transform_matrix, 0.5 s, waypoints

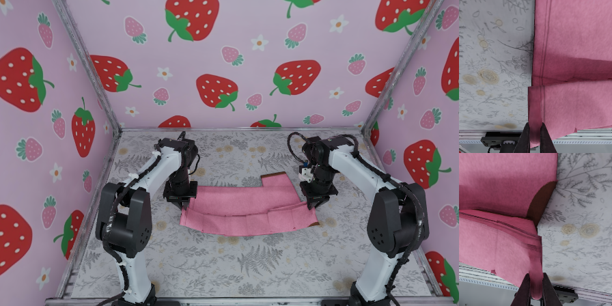R 291 -210 123, -19 6 -98, 19 -98 -9, 12. L 296 212 113, -19 1 -98, -2 -100 -1, 11. Camera -127 62 909, 63 0 -77, -1 -100 0
right matrix: 0.962 0.190 -0.194 0.291 0.205 -0.977 0.055 -0.210 -0.179 -0.093 -0.979 0.123; gripper: 0.012
left matrix: 0.981 -0.015 -0.191 0.296 -0.014 -1.000 0.008 0.212 -0.191 -0.005 -0.981 0.113; gripper: 0.011

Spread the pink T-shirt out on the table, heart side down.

right matrix: 0.963 0.191 -0.188 0.320 0.204 -0.977 0.054 -0.209 -0.174 -0.091 -0.981 0.123; gripper: 0.000
left matrix: 0.983 -0.013 -0.181 0.326 -0.013 -1.000 0.004 0.211 -0.181 -0.001 -0.983 0.115; gripper: 0.000
